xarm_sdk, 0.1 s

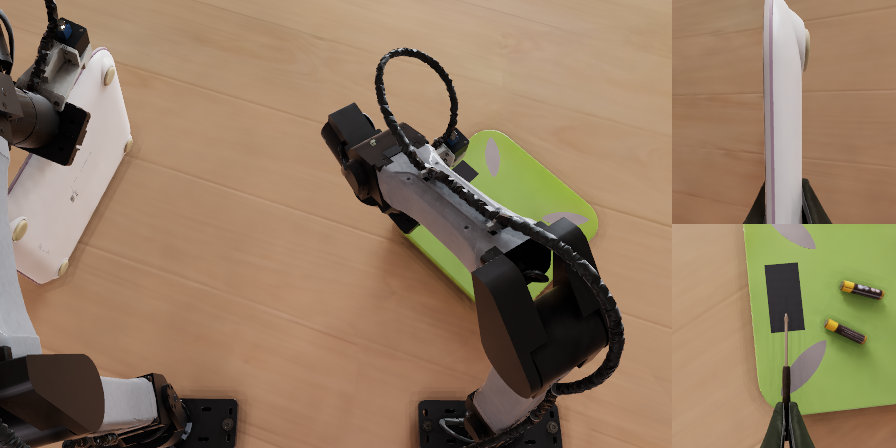R 321 -129 84, 27 -38 -88, -79 -61 2, 5. L 335 324 264, 43 10 -89, -30 -92 -25, 20. Camera -13 -12 849, 36 0 -93, 1 -100 0
right.set_servo_cartesian([321.1, -129.2, 84.4, 178.4, -28.0, -51.4])
right.set_gripper_position(49)
left.set_servo_cartesian([334.8, 323.6, 263.6, -164.3, -21.6, -24.1])
left.set_gripper_position(187)

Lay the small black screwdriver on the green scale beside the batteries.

right.set_servo_cartesian([330.0, -162.7, 117.1, 189.4, -31.5, -64.3])
right.set_gripper_position(0)
left.set_servo_cartesian([334.9, 323.6, 263.6, -164.3, -21.6, -24.1])
left.set_gripper_position(0)
